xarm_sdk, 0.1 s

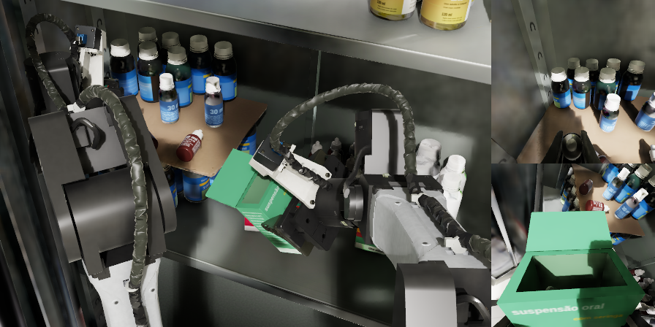R 299 101 175, 34 77 -54, 91 -14 38, 78. L 391 430 223, 95 27 -17, 26 -96 -5, 18. Camera -271 -94 709, 72 32 -62, 40 -92 0
right.set_servo_cartesian([299.0, 101.0, 175.0, 144.4, -48.6, 109.7])
right.set_gripper_position(715)
left.set_servo_cartesian([390.6, 429.6, 223.0, -164.4, -79.8, -0.1])
left.set_gripper_position(167)

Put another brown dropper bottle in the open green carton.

right.set_gripper_position(648)
left.set_servo_cartesian([328.1, 380.4, 274.2, 15.8, -82.4, 178.2])
left.set_gripper_position(102)
